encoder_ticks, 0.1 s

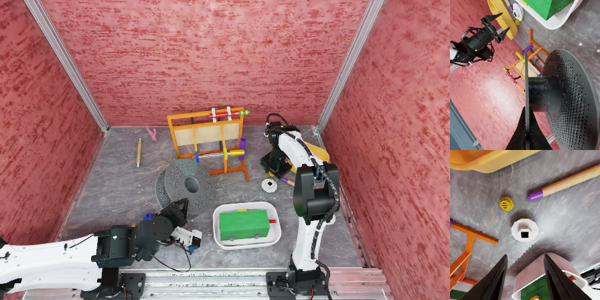R joints 6 113 95 -72 -1 57, 371 -261 103, -1 0 -100, -77 -64 1, 54. L joints -77 54 39 -15 -48 102, 187 60 238, 85 -40 -34, -1 63 -77, 3. Camera -131 -60 883, 63 -1 -77, -1 -100 0
2121,3335,3124,1229,2041,2691,54,1171,2663,2497,1880,1506,3210,3

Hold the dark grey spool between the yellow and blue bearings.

2122,3345,3077,1290,2041,2693,54,1171,2663,2497,1880,1506,3210,0
